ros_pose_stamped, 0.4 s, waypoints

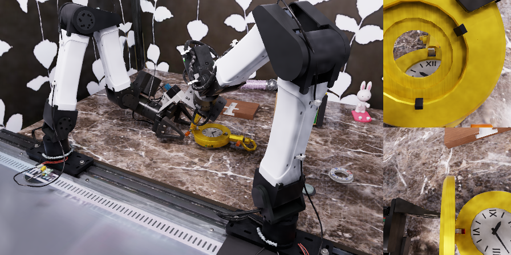R 255 -3 122, 67 42 -62, 13 -88 -46, 10. L 264 53 36, 9 -94 -32, -100 -10 -1, 80. Camera -500 -400 527, 76 44 -48, 49 -87 -1
right_pose: {position: {x: 0.2554, y: -0.0028, z: 0.1217}, orientation: {x: -0.898, y: 0.027, z: -0.364, w: 0.244}}
right_gripper: {position: 0.0104}
left_pose: {position: {x: 0.2642, y: 0.0529, z: 0.0364}, orientation: {x: 0.599, y: -0.547, z: 0.434, w: 0.391}}
left_gripper: {position: 0.0802}

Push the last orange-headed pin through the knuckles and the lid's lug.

right_pose: {position: {x: 0.2555, y: -0.0029, z: 0.1217}, orientation: {x: -0.898, y: 0.026, z: -0.364, w: 0.244}}
right_gripper: {position: 0.0000}
left_pose: {position: {x: 0.2683, y: 0.0543, z: 0.0330}, orientation: {x: 0.611, y: -0.544, z: 0.433, w: 0.380}}
left_gripper: {position: 0.0816}
